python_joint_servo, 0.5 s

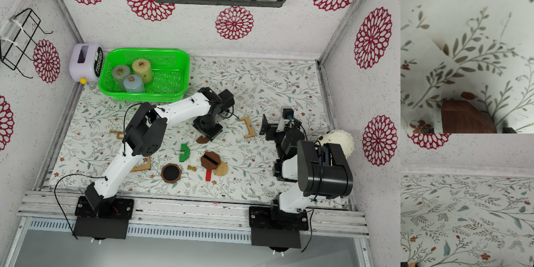R joints -3 91 9 71 -7 -1, 355 -304 118, 98 6 -18, 7 -100 1, 93. L joints -47 142 120 -70 1 -7, 316 -43 13, -1 2 -100, -65 -76 0, 55. Camera -164 -44 912, 48 3 -88, 6 -100 0
right.servo_j([-0.055, 1.596, 0.160, 1.239, -0.120, -0.022])
right.gripper.move(0.093)
left.servo_j([-0.828, 2.485, 2.090, -1.214, 0.010, -0.125])
left.gripper.move(0.055)

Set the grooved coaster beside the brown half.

left.servo_j([-0.844, 2.438, 2.158, -1.337, 0.022, -0.378])
left.gripper.move(0.093)
